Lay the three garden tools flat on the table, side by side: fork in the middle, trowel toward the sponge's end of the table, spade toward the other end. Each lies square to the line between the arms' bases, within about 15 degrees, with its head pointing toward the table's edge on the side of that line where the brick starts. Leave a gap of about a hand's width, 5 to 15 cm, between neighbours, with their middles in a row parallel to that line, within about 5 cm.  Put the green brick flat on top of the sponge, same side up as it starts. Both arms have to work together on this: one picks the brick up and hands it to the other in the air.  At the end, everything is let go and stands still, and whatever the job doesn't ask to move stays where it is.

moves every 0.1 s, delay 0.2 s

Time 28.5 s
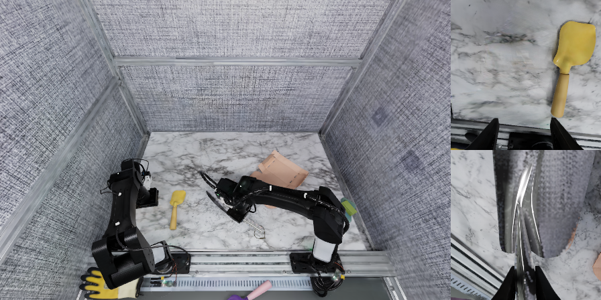C551 R515703322498600501566501576021 L421694329499600509599500514055

R494513516500555499490 L499493501503503501500
R494518513501545500490 L498493501503502501500
R492523512502536501490 L498493501503502501500
R493528509502524502490 L498493501
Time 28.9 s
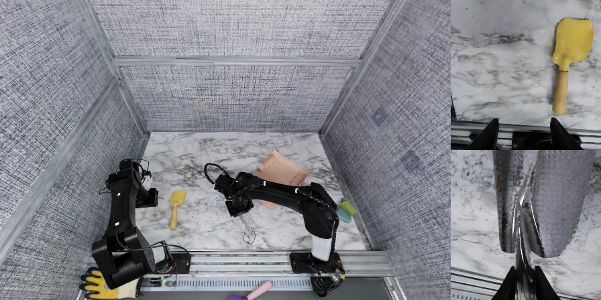C551 R516708326502600498594498533021 L421693329500600509599499510055

R496534505502515501490 L499495502
R498532502501509500490 L499497501
R497526502502506501490
R496515503502504502490
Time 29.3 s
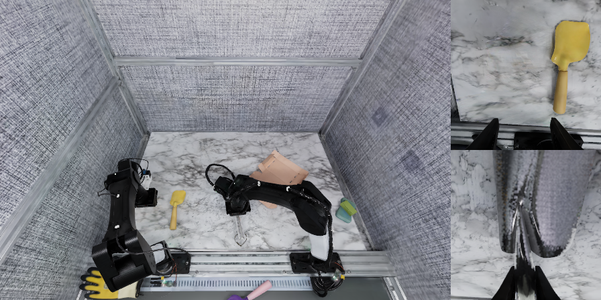C551 R515716328502600498599498511021 L421692329499599512600500509055

R497507503502503502490
R498503502
R500503501
R502503500
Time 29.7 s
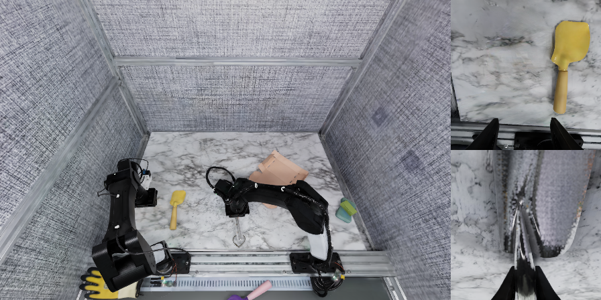C551 R514721329500600499600500509021 L421692329499599512600500508055

R503503500
R503502500
hold
hold
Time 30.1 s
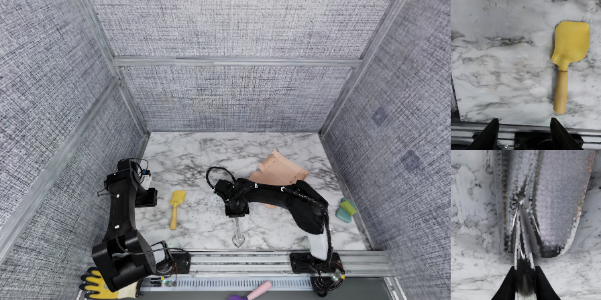C551 R514721329500600499600500508021 L421691329499599512600500508055

hold
R500500500501500499536
R500499500501500499536
R500493500501499499528
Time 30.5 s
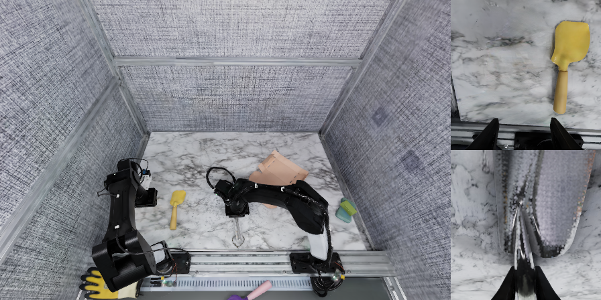C551 R514721329500600499600500507024 L421691329499599512600500509055

R501487501
R501469500
R499452500501498500500
R502445482501484501500
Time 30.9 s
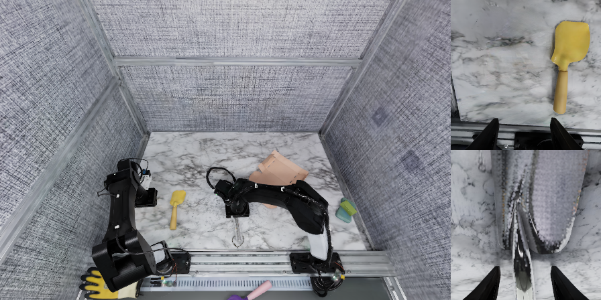C551 R514721328501600498600499506055 L421691329499599512600500509055

R508445464501471501500
R514459444501457500500
R517475434500449498500
R520489433500446497500
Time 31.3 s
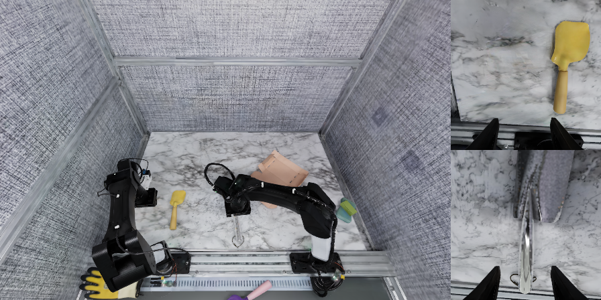C551 R513708324499600500598501520055 L421691329499599512600500509055

R518493437500445498500
R515493439501445500500
R513492439501444501500
R513493440501444502500
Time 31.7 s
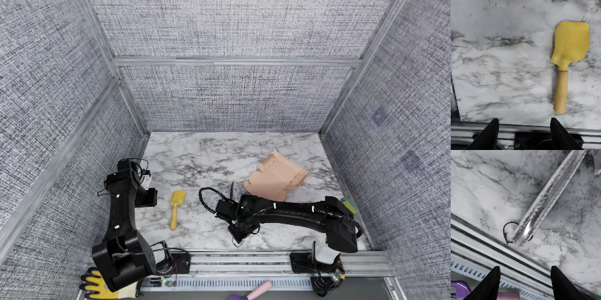C551 R519704302502600499575500566055 L421691329499599512600500509055

R512495440500445502500
R512498441500445502500
R511499441500446502500
R511500442500447502500
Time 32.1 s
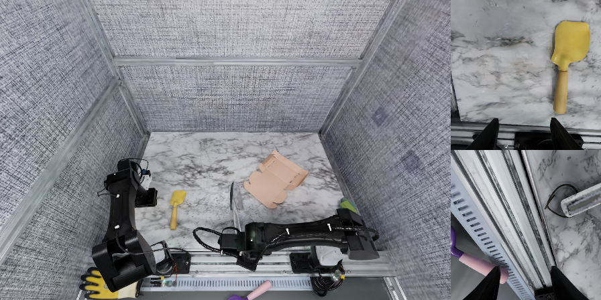C551 R523704281502600499528500596055 L421691329499599512600500509055

R510500443500448502500
R507508455499457503500
R505517466499466502500
R502521482500479502500
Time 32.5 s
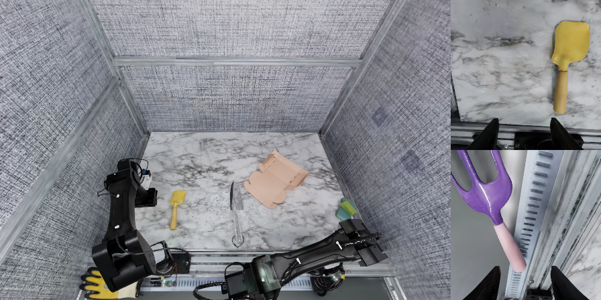C551 R528705261502600500475500597055 L421691329499599512600500509055

R499521491500488501500
R497514495500493501500
R496507496500495501500
R497503497499496501500
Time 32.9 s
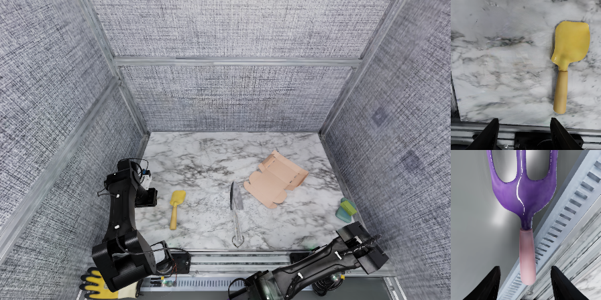C551 R529711255502600500457500590055 L421691329499599512600500509055

R499502497500496501500
R500502498500496500500
R501502498500496500500
R502501498500497500500
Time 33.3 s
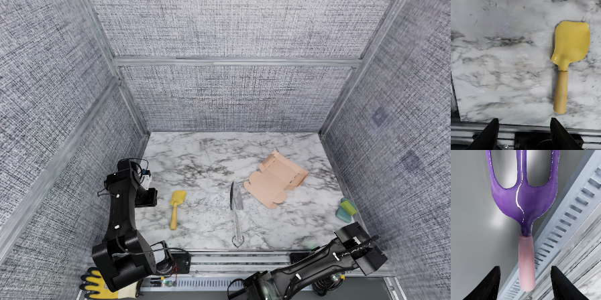C551 R528712255500600500456500590055 L421691329499599512600500509055

R502501499
hold
hold
hold
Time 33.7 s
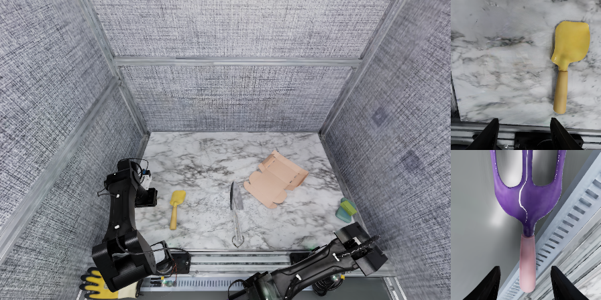C551 R529712255501600500453500588055 L421691329499599512600500509055

R499505500
R499510500
R498519500500499500500
R496525500
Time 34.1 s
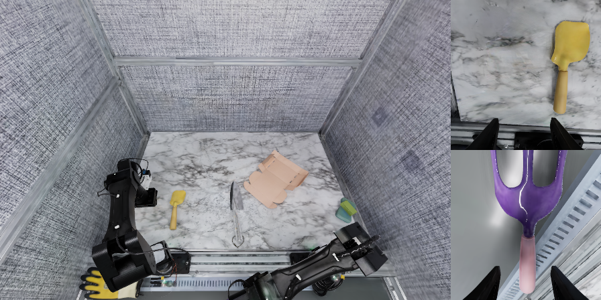C551 R529713255500600500453500588055 L421691329499599512600500509055

R494524500500499500489
R493519499499499501489
R492510499499499502494
R494505500
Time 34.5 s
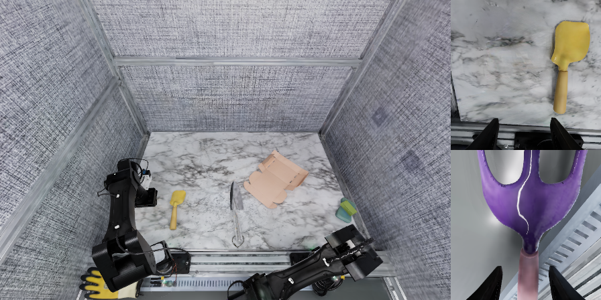C551 R529720255502600501452500588048 L421691329499599512600500509055

R495501500
R497501501
R499501502
R499501502
